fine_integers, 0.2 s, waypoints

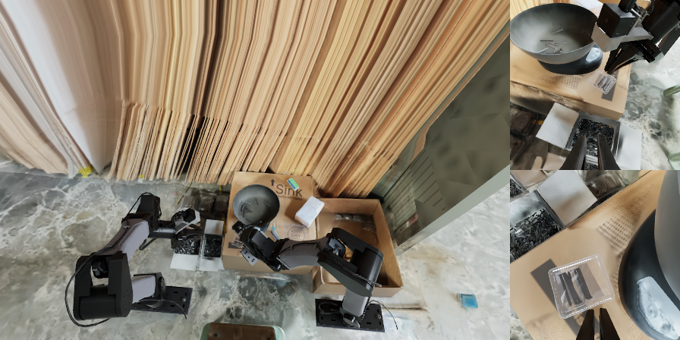R 210 35 205, 46 42 -78, 77 -62 12, 7. L 204 202 289, 22 -81 -54, -95 -31 7, 12. Camera -147 -9 1189, 57 4 -82, 8 -100 1
20987,3470,20468,-25122,-12638,-9455,662,20370,20182,28875,19039,-13356,9754,1194

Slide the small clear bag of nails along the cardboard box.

20829,4541,20383,-25442,-12333,-9237,592,20378,20190,28878,19032,-13372,9761,1177
